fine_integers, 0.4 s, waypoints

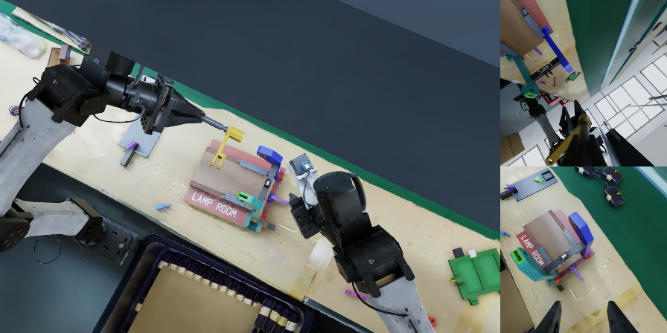R 264 -40 262, 36 51 -78, 84 -55 3, 45. L 290 201 330, 31 -78 -55, 83 -6 56, 12. Camera 64 -26 1053, 24 12 -96, 45 -89 0
26387,-4040,26195,-23838,-13050,-8626,4478,28991,20095,33029,17720,12364,-2715,1170

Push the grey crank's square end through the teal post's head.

27403,1151,30805,-20635,-17267,-15807,4572,29022,20092,33037,17732,12365,-2695,0
